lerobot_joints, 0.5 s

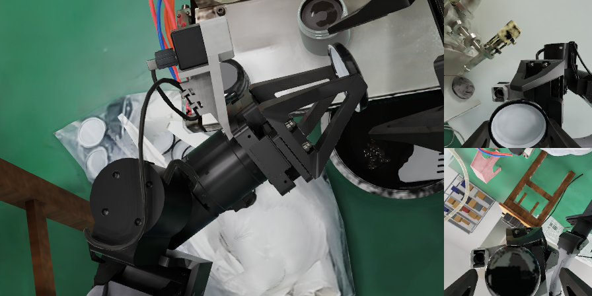R joints 7 59 53 -47 -57 92, 215 -59 555, 22 88 -42, -82 -7 -57, 89. L joints -33 69 18 60 38 -59, 218 -36 555, 30 -95 11, -60 -10 79, 59. Camera 18 -5 1013, 36 15 -92, -24 -94 -25
{"right_j1.pos": 6.5, "right_j2.pos": 58.6, "right_j3.pos": 52.5, "right_j4.pos": -46.6, "right_j5.pos": -57.4, "right_j6.pos": 91.8, "right_grip.pos": 97, "left_j1.pos": -33.5, "left_j2.pos": 68.7, "left_j3.pos": 18.5, "left_j4.pos": 59.6, "left_j5.pos": 38.4, "left_j6.pos": -59.0, "left_grip.pos": 65}

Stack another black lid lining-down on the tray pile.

{"right_j1.pos": 7.1, "right_j2.pos": 58.5, "right_j3.pos": 52.4, "right_j4.pos": -44.3, "right_j5.pos": -56.3, "right_j6.pos": 93.0, "right_grip.pos": 97, "left_j1.pos": -33.7, "left_j2.pos": 68.8, "left_j3.pos": 18.5, "left_j4.pos": 59.1, "left_j5.pos": 38.4, "left_j6.pos": -58.9, "left_grip.pos": 57}
